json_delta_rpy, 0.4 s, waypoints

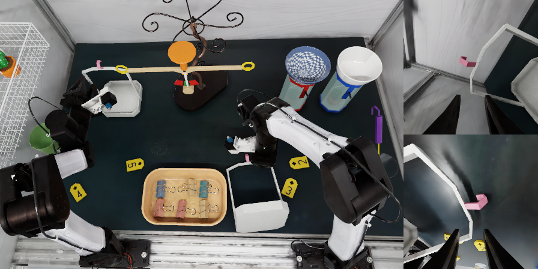R 275 -131 40, -15 -6 -99, 97 -20 -13, 38. L 467 400 185, 100 0 -1, -1 -34 -94, 38. Camera 9 0 876, 39 7 -92, 2 -100 -7

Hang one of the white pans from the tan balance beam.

{"right": {"position": {"x": -3.7, "y": -1.1, "z": -18.4}, "rotation": {"roll": -0.2, "pitch": 0.3, "yaw": -1.3}, "grip": 0.43}, "left": {"rotation": {"roll": 0.0, "pitch": -0.3, "yaw": 0.1}, "grip": 0.43}}
